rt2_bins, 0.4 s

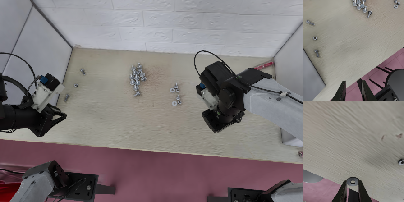R 220 -159 62, -1 -1 -100, 56 -83 0, 19. L 184 305 150, 40 -35 -85, -53 -84 10, 26. Camera -4 1 703, 41 7 -91, 9 -100 -4

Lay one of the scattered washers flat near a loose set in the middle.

0 144 197 127 131 134 154 217 191 147 102 164 176 172 182
